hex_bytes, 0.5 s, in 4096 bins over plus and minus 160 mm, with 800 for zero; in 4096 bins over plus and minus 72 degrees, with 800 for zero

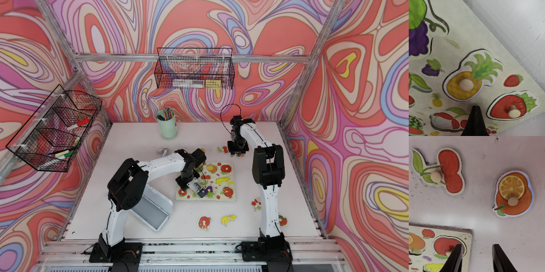R 170 836 576, -4 100 4, 100 4 8, 35. L -75 871 412, 1 100 1, -75 1 -66, 0. Camera 895, 0 76 65, 100 0 0

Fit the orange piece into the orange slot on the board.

927A029A97F885D554A0F800800800800800800FFF
